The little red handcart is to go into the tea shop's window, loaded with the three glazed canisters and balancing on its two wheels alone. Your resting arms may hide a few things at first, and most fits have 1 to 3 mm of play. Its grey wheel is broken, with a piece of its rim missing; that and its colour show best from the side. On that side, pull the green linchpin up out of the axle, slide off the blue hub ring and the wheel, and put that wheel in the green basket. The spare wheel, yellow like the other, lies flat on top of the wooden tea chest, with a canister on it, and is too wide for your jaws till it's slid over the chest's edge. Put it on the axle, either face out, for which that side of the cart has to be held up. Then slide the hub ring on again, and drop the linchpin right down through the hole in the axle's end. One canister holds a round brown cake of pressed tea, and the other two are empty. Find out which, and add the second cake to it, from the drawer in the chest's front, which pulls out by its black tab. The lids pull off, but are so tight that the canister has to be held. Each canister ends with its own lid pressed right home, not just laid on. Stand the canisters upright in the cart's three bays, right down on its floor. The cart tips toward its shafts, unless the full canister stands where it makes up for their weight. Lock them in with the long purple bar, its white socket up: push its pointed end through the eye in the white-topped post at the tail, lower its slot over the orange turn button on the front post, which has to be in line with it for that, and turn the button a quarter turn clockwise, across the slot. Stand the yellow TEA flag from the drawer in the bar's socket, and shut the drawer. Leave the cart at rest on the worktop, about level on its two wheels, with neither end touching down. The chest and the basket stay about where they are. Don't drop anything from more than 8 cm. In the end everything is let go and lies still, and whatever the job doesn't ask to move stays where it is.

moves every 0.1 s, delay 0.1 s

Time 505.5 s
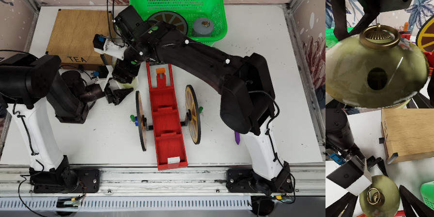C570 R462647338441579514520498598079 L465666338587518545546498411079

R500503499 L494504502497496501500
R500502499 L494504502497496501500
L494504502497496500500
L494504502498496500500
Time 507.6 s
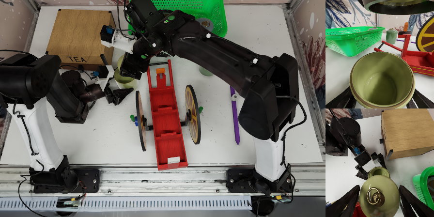C570 R470636336440579514520499598079 L465666338587518545546498411079

R500505500 L494504502498496501500
R500505500 L494504502497496501500
R500504500 L494504502497496501500
R500504500 L494504502497496501500
R499504500 L494504502498496501500
R500504500 L494504502498496501500
R500504500 L494504502498496501500
R500504501 L494504502497496501500
R500504500 L494504502497496501500
R500504500 L494504502497496501500
R500504500 L494504502498496501500
R500504500 L494504502498496501500
R500504500 L494504502498496501500
R500504500 L494504502497496501500
R500503500 L494504502497496500500
R500503500 L494504502497496501500
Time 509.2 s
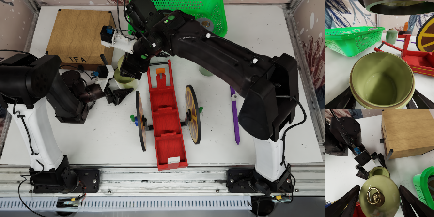C570 R470636336440579513520499598079 L465666338587518545546498411079

R500502500 L494504502497496501500
L494504502497496501500
L494504502498496501500
L494504502498496501500
L494504502498496501500
L494504502497496501500
R495513501 L494504502497496501500
R489526502 L494504502497496501500
R486531503 L494504502498496501500
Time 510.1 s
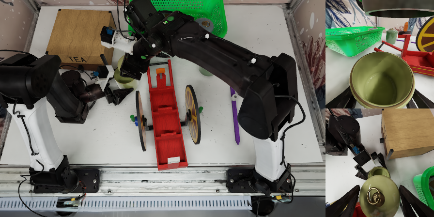C570 R470638337440579513520499598079 L465666338587518545546498411079

R485530504 L494504502498496501500
R483520503 L494504502498496501500
R480511502502501502490 L494504502497496501500
R483503501503501502490 L497502501497496501514
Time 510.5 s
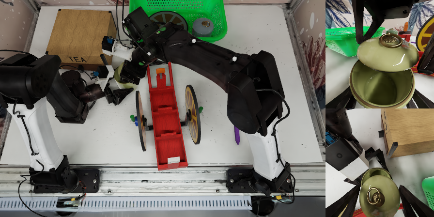C570 R467649338442580511520501598079 L465666338587518545546498411079

R487497501503501502490 L499500500497496501509
R490496500502501502490 L500498500499497500507
R491500499 L501490502503499499500
R493503498 L500489502
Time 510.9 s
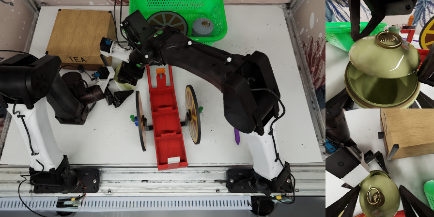C570 R465651339440579513521500598079 L464669338586522547549495413086

R494507497 L500489502
R495510496 L487486494500499502500
R495512496 L473483486497499506500
R496511495 L464480480496500509500
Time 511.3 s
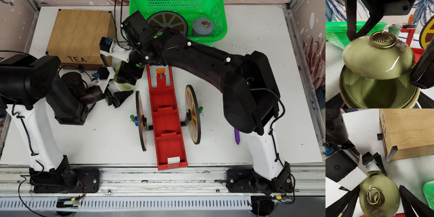C570 R464651339439578514521499598079 L462669336584524548550494414086

R498511494 L461477479498502511500
R499511494499500497490 L469481478498505510500
R499511493499500497490 L476489474496507509500
R506522489496500493490 L489494479497508505500
